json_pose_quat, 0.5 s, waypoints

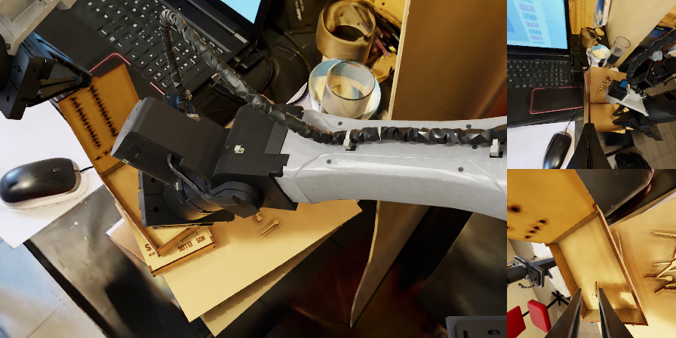R 151 56 102, 16 45 -88, 21 -88 -42, 23. L 246 131 233, 29 -65 -70, -76 -61 24, 3. Camera -106 -52 748, 43 0 -90, 0 -100 0
{"right": {"position": [0.151, 0.056, 0.102], "rotation": [0.227, -0.965, -0.083, -0.105], "gripper": 0.023}, "left": {"position": [0.246, 0.131, 0.233], "rotation": [0.264, 0.850, -0.358, 0.285], "gripper": 0.003}}

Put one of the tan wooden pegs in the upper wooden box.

{"right": {"position": [0.172, 0.032, 0.134], "rotation": [0.190, -0.971, -0.100, -0.103], "gripper": 0.024}, "left": {"position": [0.247, 0.131, 0.233], "rotation": [0.264, 0.849, -0.358, 0.285], "gripper": 0.000}}
